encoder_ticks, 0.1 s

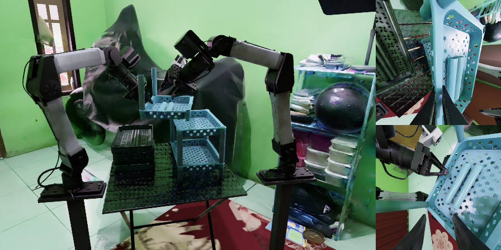R joints 92 102 117 -61 29 68, 66 53 339, 46 63 -63, 34 -78 -52, 50. L joints -45 77 84 -63 24 -46, 182 124 276, 8 -64 -76, -14 -76 63, 12. Camera -832 102 504, 94 -13 -31, -13 -99 0
3096,3205,3374,1357,2376,2827,50,1536,2920,2999,1331,2316,1526,12

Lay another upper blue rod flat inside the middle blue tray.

3175,3223,3358,1444,2571,2732,50,1536,2920,2999,1331,2316,1526,0
